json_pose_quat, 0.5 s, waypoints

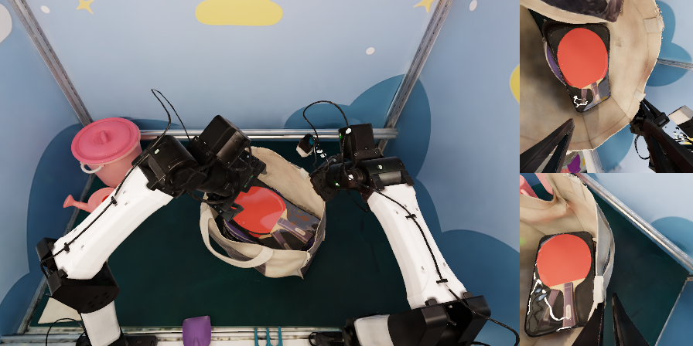R 337 -201 297, 55 37 -75, 67 -73 13, 12. L 267 -40 349, 37 -48 -80, 58 -55 60, 95. Camera -120 -51 879, 63 -2 -77, -2 -100 1
{"right": {"position": [0.337, -0.201, 0.297], "rotation": [0.070, -0.862, -0.363, -0.346], "gripper": 0.012}, "left": {"position": [0.267, -0.040, 0.349], "rotation": [0.308, 0.876, 0.362, 0.082], "gripper": 0.095}}

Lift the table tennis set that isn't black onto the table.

{"right": {"position": [0.352, -0.193, 0.284], "rotation": [0.083, -0.872, -0.340, -0.343], "gripper": 0.007}, "left": {"position": [0.267, -0.079, 0.322], "rotation": [0.312, 0.858, 0.405, 0.044], "gripper": 0.096}}
